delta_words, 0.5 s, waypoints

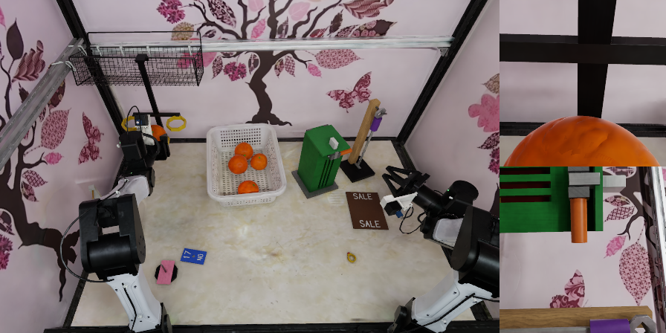R 408 665 541, -65 -1 76, -1 -100 -1, 34. L -312 649 684, -3 25 97, 100 0 3, 66. Camera 873, 0 76 65, 100 1 0

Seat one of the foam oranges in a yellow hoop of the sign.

R right 0 tipaway 0 L right 4 down 3 away 16 tipaway 2 cw 1 close 5
